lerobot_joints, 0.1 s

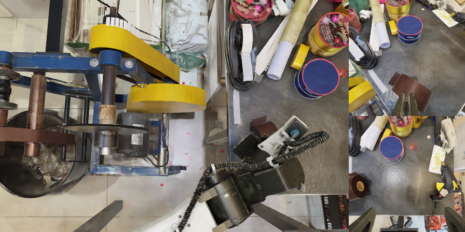R joints -12 77 98 -83 -5 -11, 278 -393 254, 48 -1 -88, 0 -100 2, 94. L joints -66 122 113 -34 -16 -16, 284 -162 150, 54 -53 -65, -68 -73 3, 7. Camera 240 62 831, 14 -1 -99, -1 -100 1
{"right_j1.pos": -11.8, "right_j2.pos": 76.8, "right_j3.pos": 98.0, "right_j4.pos": -83.0, "right_j5.pos": -5.1, "right_j6.pos": -11.1, "right_grip.pos": 100, "left_j1.pos": -65.6, "left_j2.pos": 121.7, "left_j3.pos": 112.5, "left_j4.pos": -33.7, "left_j5.pos": -15.7, "left_j6.pos": -16.2, "left_grip.pos": 7}

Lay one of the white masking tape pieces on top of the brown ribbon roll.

{"right_j1.pos": -11.8, "right_j2.pos": 76.8, "right_j3.pos": 98.0, "right_j4.pos": -83.0, "right_j5.pos": -5.1, "right_j6.pos": -11.1, "right_grip.pos": 100, "left_j1.pos": -65.5, "left_j2.pos": 121.9, "left_j3.pos": 112.9, "left_j4.pos": -34.8, "left_j5.pos": -15.7, "left_j6.pos": -16.1, "left_grip.pos": 4}
